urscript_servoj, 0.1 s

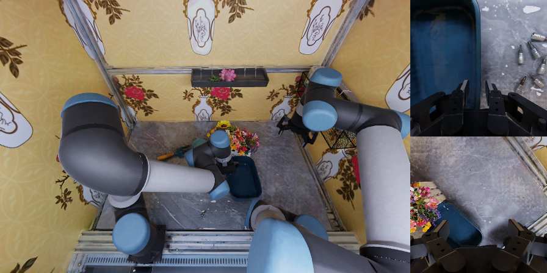R joints -205 -116 116 -89 -91 17, 329 -310 318, -1 -1 -100, -67 -74 1, 85. L joints -244 -81 130 -149 -94 113, 310 -59 75, 1 -17 -98, -6 98 -17, 26. Camera -120 36 880, 64 2 -77, 1 -100 -2
servoj([-3.5707, -2.0310, 2.0190, -1.5530, -1.5816, 0.3027]) # right
rq_move(0) # right
servoj([-4.2536, -1.4090, 2.2692, -2.5929, -1.6412, 1.9635]) # left
rq_move(178) # left

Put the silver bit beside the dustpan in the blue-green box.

servoj([-4.2700, -1.4518, 2.2050, -2.4105, -1.6044, 1.9519]) # left
rq_move(177) # left
